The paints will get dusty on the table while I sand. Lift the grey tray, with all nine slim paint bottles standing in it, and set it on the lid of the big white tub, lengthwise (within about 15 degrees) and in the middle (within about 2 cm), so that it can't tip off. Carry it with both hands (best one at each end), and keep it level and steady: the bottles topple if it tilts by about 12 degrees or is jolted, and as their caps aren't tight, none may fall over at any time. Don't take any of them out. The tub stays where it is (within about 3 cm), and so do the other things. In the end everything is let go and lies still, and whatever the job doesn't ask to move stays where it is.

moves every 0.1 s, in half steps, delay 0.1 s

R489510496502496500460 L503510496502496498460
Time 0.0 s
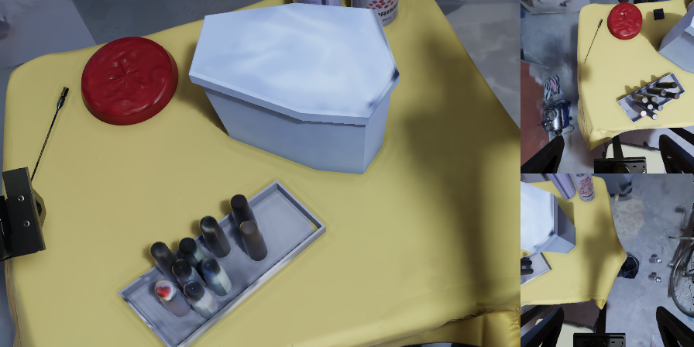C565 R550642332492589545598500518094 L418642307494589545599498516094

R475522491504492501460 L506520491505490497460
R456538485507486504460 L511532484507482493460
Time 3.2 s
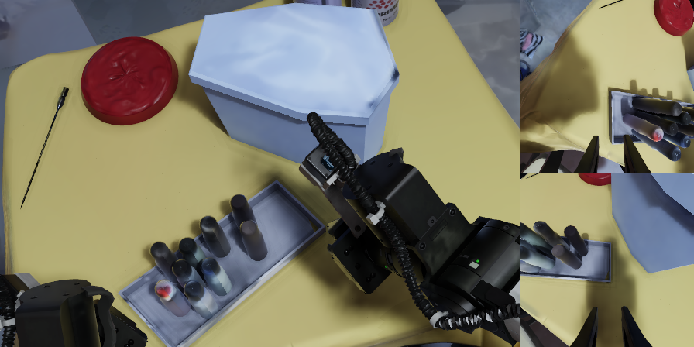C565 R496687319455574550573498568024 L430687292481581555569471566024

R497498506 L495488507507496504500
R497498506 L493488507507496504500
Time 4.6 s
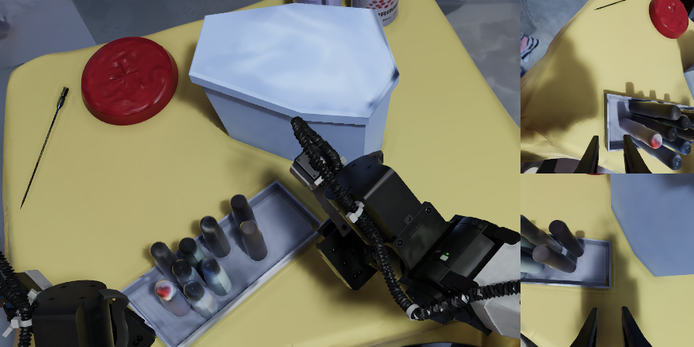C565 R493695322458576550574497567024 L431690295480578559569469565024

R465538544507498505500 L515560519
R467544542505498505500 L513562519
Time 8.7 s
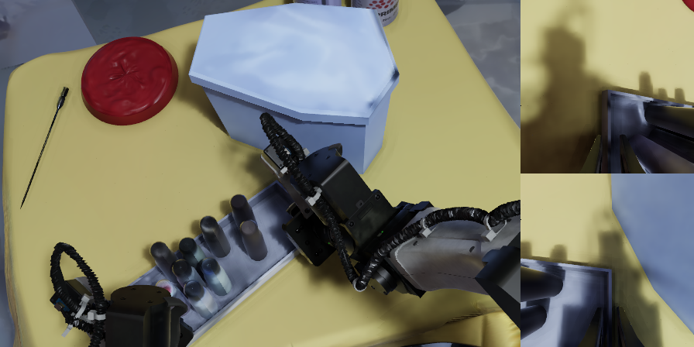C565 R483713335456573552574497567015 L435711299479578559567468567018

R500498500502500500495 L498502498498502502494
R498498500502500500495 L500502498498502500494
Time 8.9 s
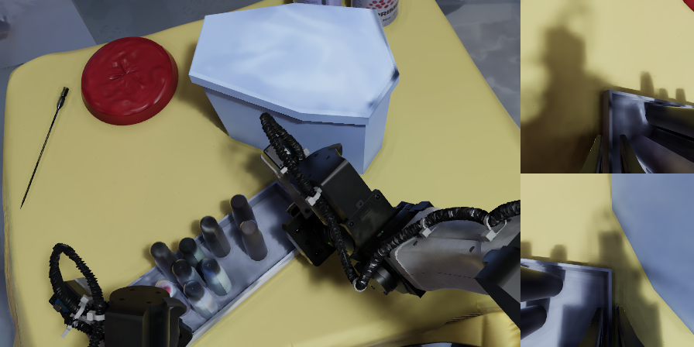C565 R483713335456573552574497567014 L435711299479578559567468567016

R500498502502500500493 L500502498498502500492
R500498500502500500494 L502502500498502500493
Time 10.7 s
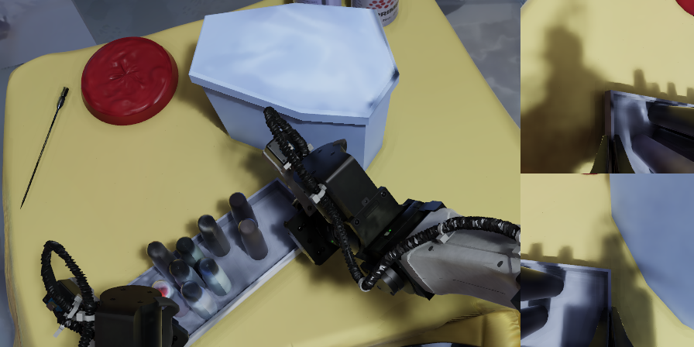C565 R484703333455572553575499566003 L435703298481579559569468565006

R501340496509514508500 L502320533522514502500
R501382496505512505500 L504360529520510500500
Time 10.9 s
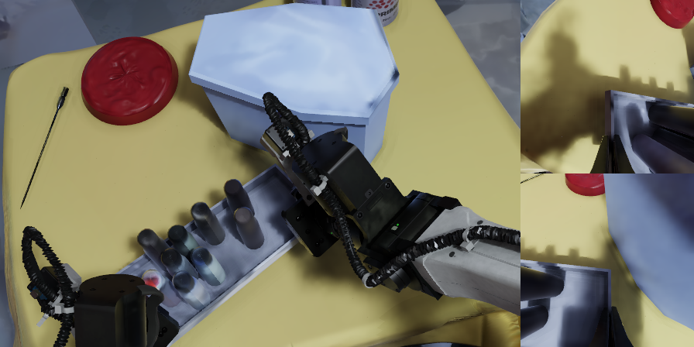C565 R484693333456570556577497564003 L435693299482578560571468563006

R504384491503512505500 L505358525520510500500
R503382486501510504500 L506356520520510500500
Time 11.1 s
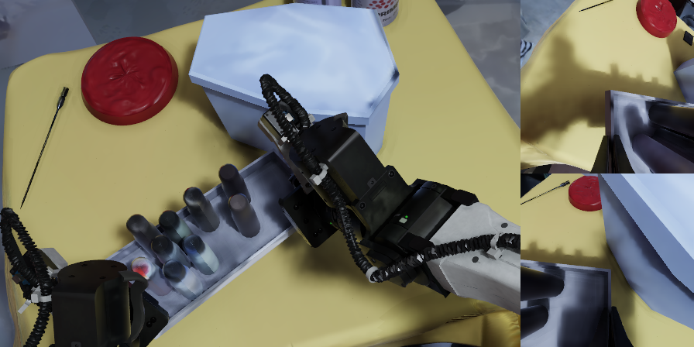C565 R484687333456570557578497563003 L435687299483578560572468562006

R504358489501512506500 L504332521520510500500
R502376498507512507500 L504352531526510501500
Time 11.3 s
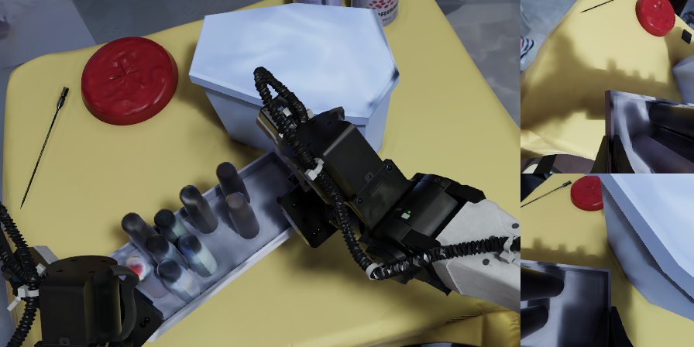C565 R485681331457571556578498563003 L435681298483579558572469562005

R506384501507510507500 L506362532526508501500
R507398497503510505500 L509374526521508498500
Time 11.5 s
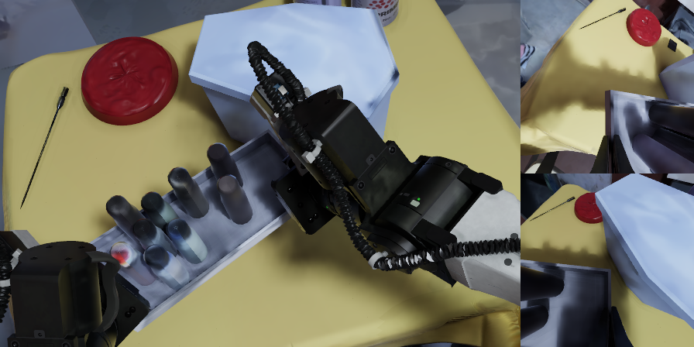C565 R484672331457570558579497562003 L434672298483578561573468561005

R508398500501510504500 L510372531520508500500
R509392508505512507500 L509368538524510501500
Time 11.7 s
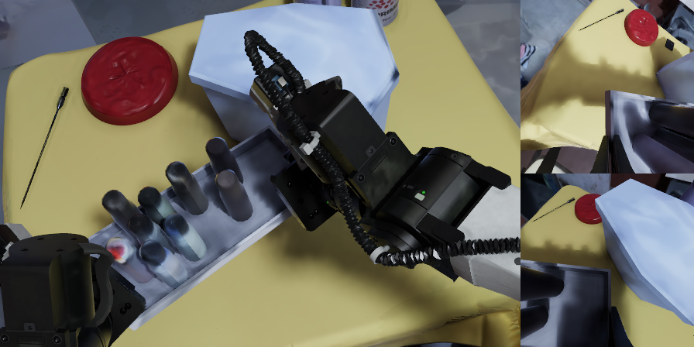C565 R485667331458571557579497561003 L435667298484579559573469561005

R516416513507516507500 L512390553526514501500
R523440519505518507500 L514410566526518501500
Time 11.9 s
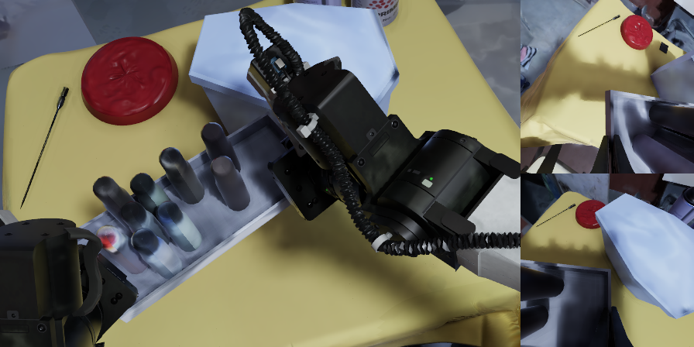C565 R485661331459571558580497560003 L435661299484579559574470560005

R530456526505524507500 L518426585526524501500
R534460533504526509500 L523428600529526500500
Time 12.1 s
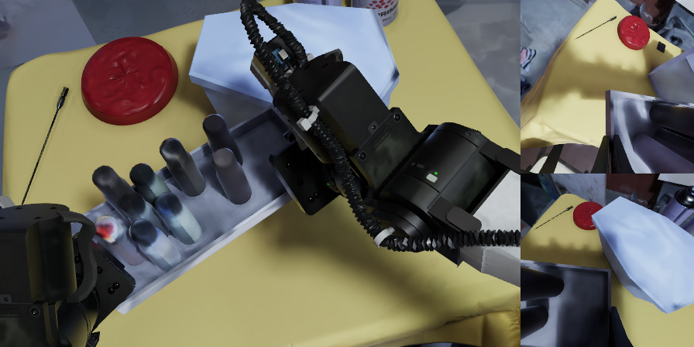C565 R488660331462572558582497557003 L435660301487581557577471558005

R538454544508532510500 L523420621535530501500
R541448551510534510500 L525414633538534501500
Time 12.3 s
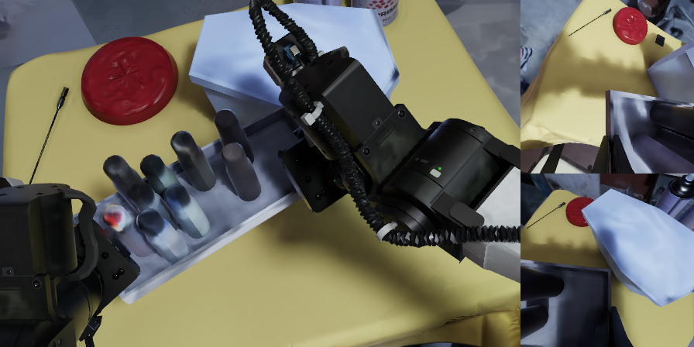C565 R490661332465573558585498553003 L437661305490582556579472555005

R526446544512528511500 L519412612540526502500
R526450544512528511500 L518412616540526502500
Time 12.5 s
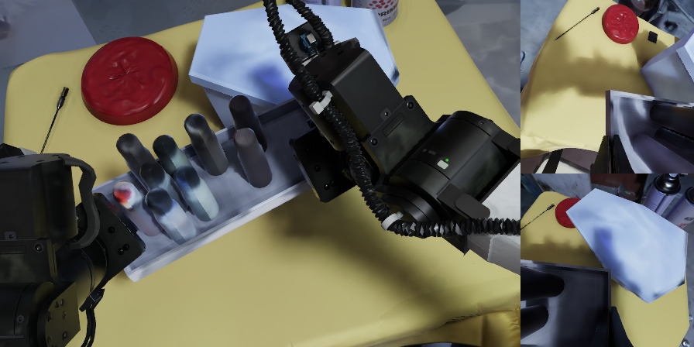C565 R494660335470573561588497547003 L439661311495582557582471549005

R526454546512528511500 L519412620540528504500
R524456545510528510500 L518414618538526503500
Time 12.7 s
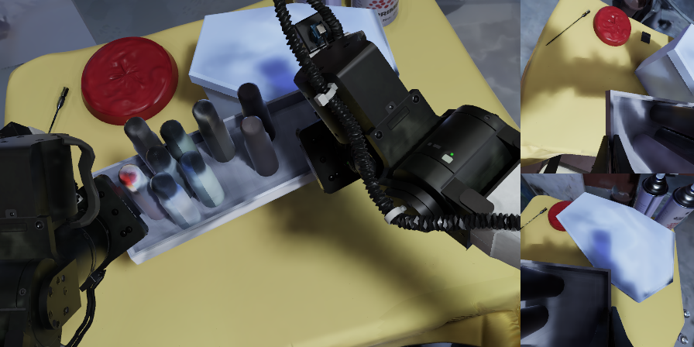C565 R496660337474573563591497541003 L440661317499582557585471543005

R527456548510530510500 L522414625538528501500
R527454548510532510500 L524412627538530501500
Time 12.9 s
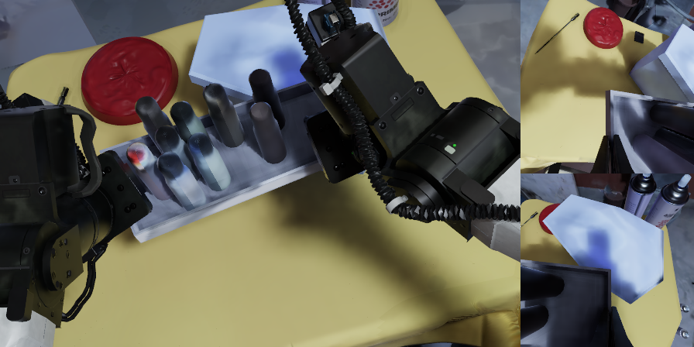C565 R498660339477573564593497537003 L441661321501582557587471539005

R528456546510530510500 L524412625540530502500
R529456549513532509500 L529414630541530500500
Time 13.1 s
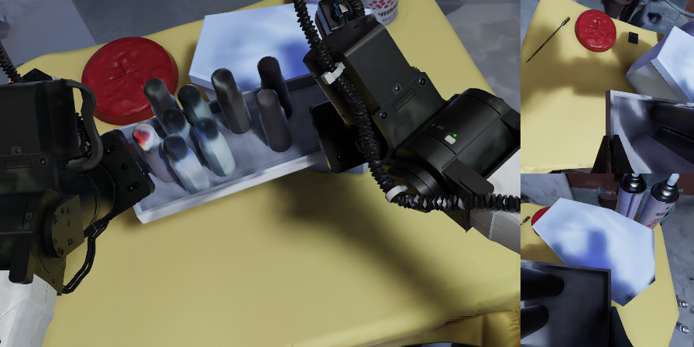C565 R501660341481573565595497532003 L442660327505582557590471534005

R530458547511534508500 L531414631539532499500
R526458544511532508500 L528412626539530499500
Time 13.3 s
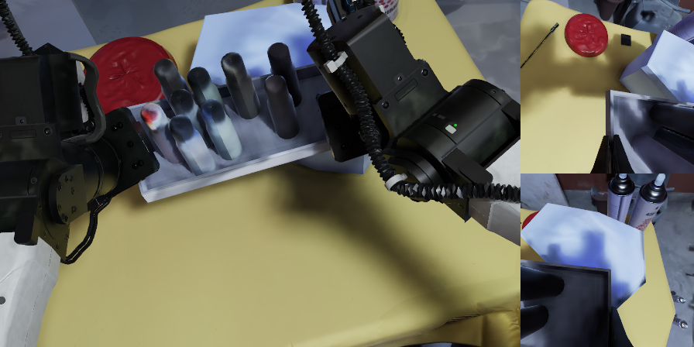C565 R503660343485573566597497526003 L444660333508582556591471528005

R528460546511532508500 L532412629539532498500
R528462544511534508500 L536414627539532498500
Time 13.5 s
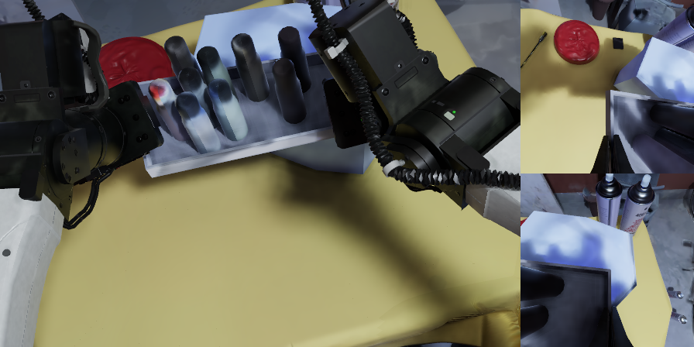C565 R505659346490573568598497519003 L446660340512582556593471522005

R525464540509530508500 L533416614537528497500
R525466538509530508500 L536418615535530497500
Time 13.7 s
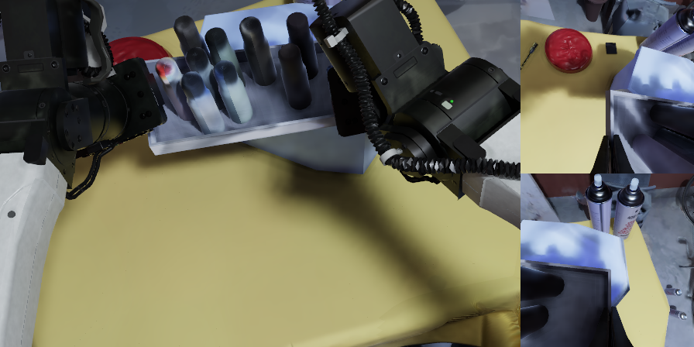C565 R507659349494572569599496512003 L447659347516581556594471516005

R528470536507532507500 L541420614533530496500
R523470529507526507500 L536420597534526494500
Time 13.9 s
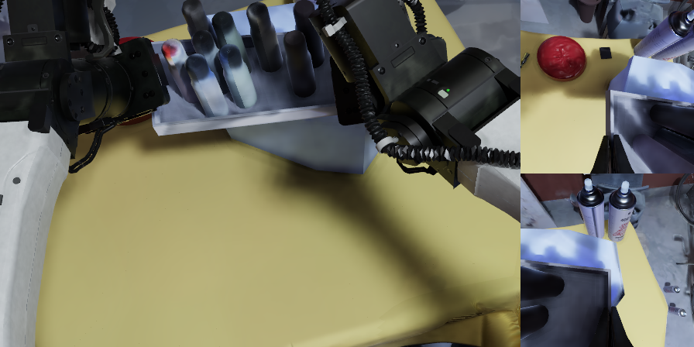C565 R509658351498572569600497507003 L449659352519581555595471510005

R525470529505526505500 L539426593534524494500
R524474525505526505500 L540428589532524494500
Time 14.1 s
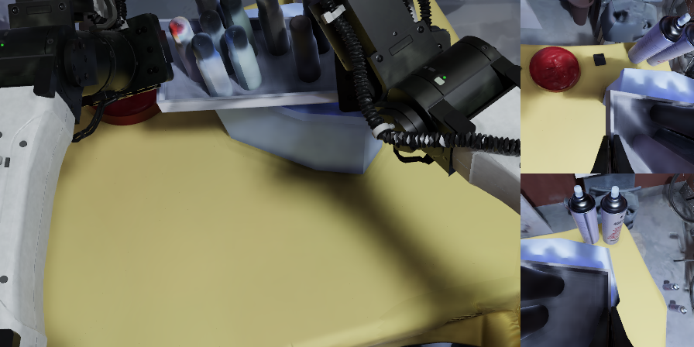C565 R510658353501572570600497501003 L451658358522581555596471505005

R525476529505528505500 L540428596532526494500
R525482527505526505500 L541434594534524494500
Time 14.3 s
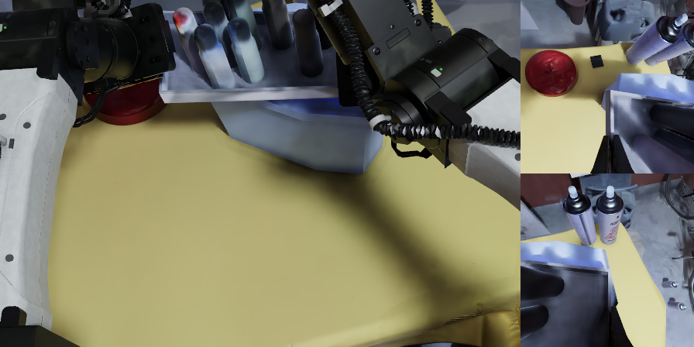C565 R511658355504572570600497497003 L452658362524581553596471501005

R520492520505522505500 L536446574532520492500
R515500515505518505500 L531454561532516492500
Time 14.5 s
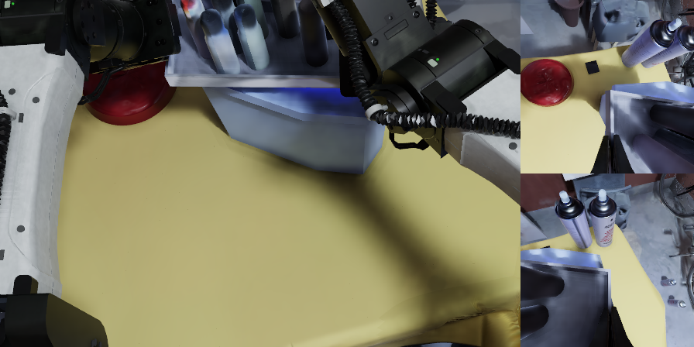C565 R513658357507572569600497493003 L454659366526581553596471497005

R512506513505514505500 L526458554532514492500
R509514514507514505500 L524462554534512494500
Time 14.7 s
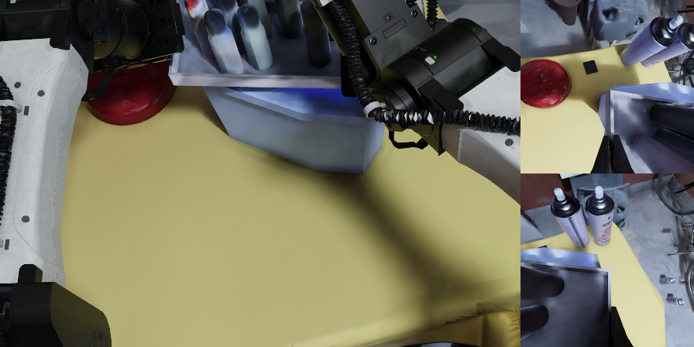C565 R513659357508572569600496492003 L454660367527581552595470496005

R510522512505514505500 L524474552532512494500
R510524512506512503500 L523480549530512494500
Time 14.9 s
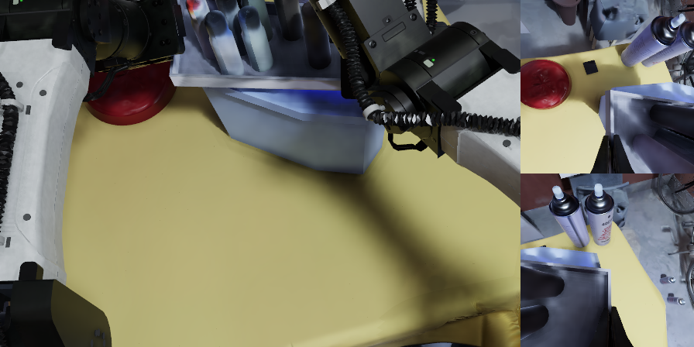C565 R513661357508572568600497491003 L454662367527581551595471495005

R510516510504512503500 L522480545526510493500
R510510512504510501500 L520476543524510492500
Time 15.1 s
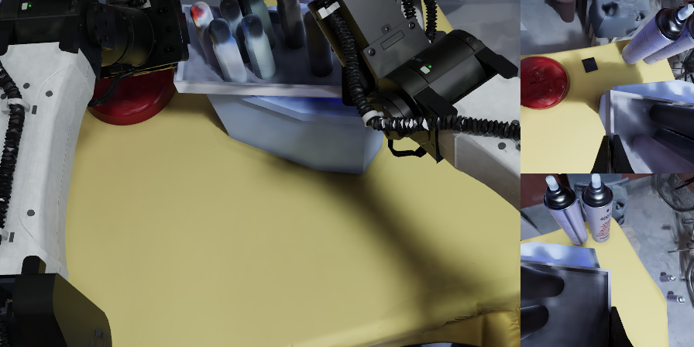C565 R514664356509573567599496491003 L455665367528582550595470495005

R510504510504510501500 L519476540522508494500
R510506510504510501500 L519478538520508494500
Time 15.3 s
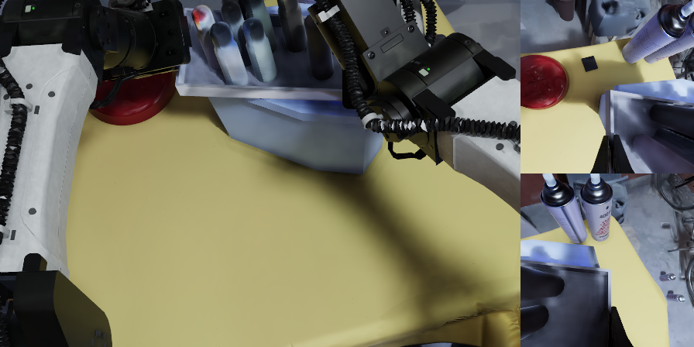C565 R514665356509574567599496491003 L455666367528582550595470495005

R510508510504510501500 L519482536518508493500
R513510509502510498500 L518488534516508493500
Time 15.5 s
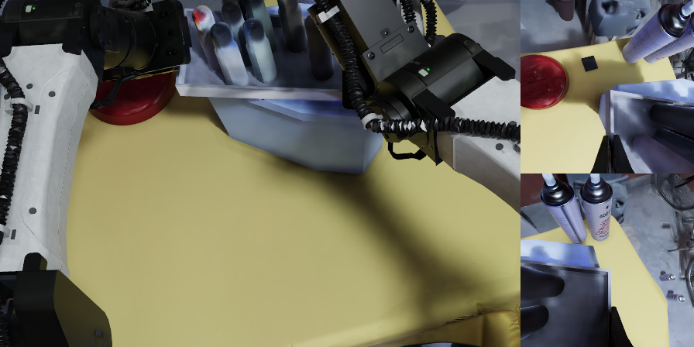C565 R514665356509574567599496490003 L455666367528582549595470495005

R513510509500510498500 L518494532514508493500
R513512507500510498500 L519500530511508494500
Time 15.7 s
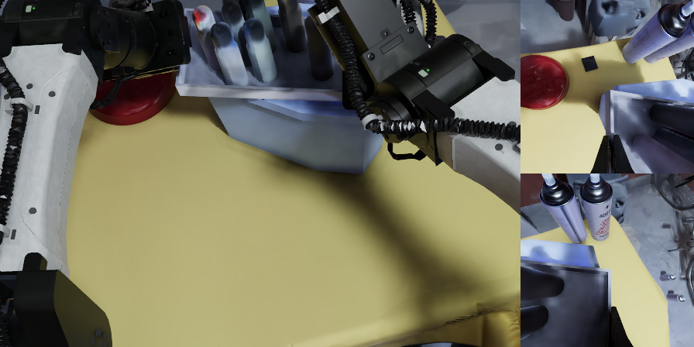C565 R514666356509574567599496490003 L455666367528582550595470495005

R513514507500510498500 L519502530511508494500
R513514507500510498500 L519502530511508494500
R513514507500510498500 L519502530511508494500
R513514507500510498500 L519502530511508494500
R513514507500510498500 L519502530511508494500
R513512507500510498500 L517502530511508494500
R513510505499508496500 L515502527509506494500
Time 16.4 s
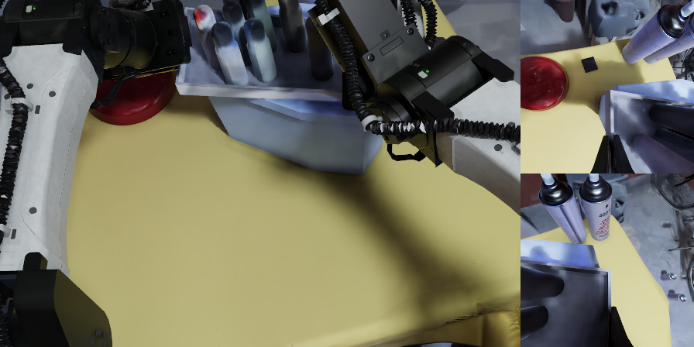C565 R514666356509574567599497489003 L455666367529582550595470494005

R511508504499506496500 L514504523507506493500
R514506503499504494500 L511504516505504495500
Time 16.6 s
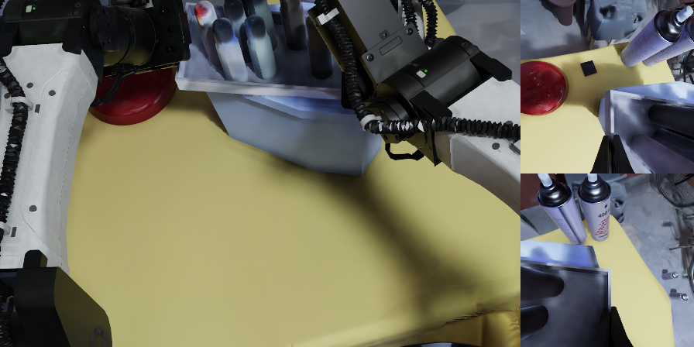C565 R514667357510574567599499487003 L455666369530580552595470492005

R513502498499502494500 L510504510
R511500498499500494500 L507504504
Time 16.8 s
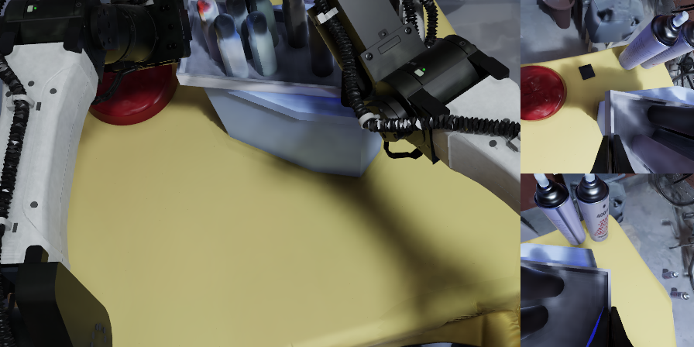C565 R514667357510573567599499486003 L456666370531579553594469491006

R509502496497500493500 L506504499
R507502495497498493500 L505504497
